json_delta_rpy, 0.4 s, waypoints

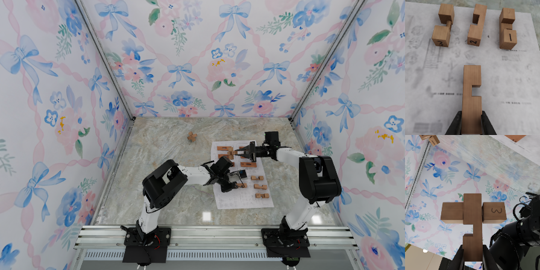R 354 -113 151, 6 98 -17, -88 -3 -47, 18. L 230 -110 29, 0 -70 -71, -100 -6 6, 18. Camera -123 67 879, 63 0 -78, 0 -100 1

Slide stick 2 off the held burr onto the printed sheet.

{"right": {"position": {"x": -0.9, "y": 0.5, "z": 0.8}, "rotation": {"roll": 0.5, "pitch": 0.8, "yaw": 0.3}, "grip": 0.04}, "left": {"position": {"x": -11.3, "y": 0.1, "z": -19.9}, "rotation": {"roll": 1.9, "pitch": 2.9, "yaw": -0.6}, "grip": 0.18}}
